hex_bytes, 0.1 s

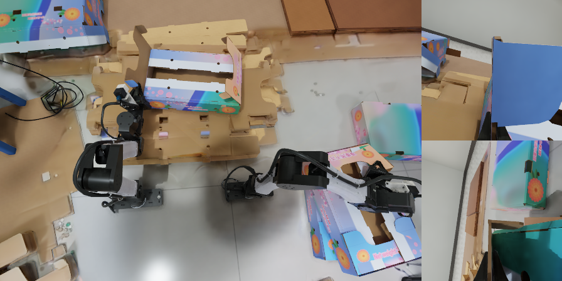R 614 795 225, 54 31 78, 10 90 -43, 3. L -260 792 529, 2 -13 99, 95 -30 -6, 3. Camera 1017, 3 93 36, 100 -3 0

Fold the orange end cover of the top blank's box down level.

80C80A7F4800800800FFF800800800800800800FFF
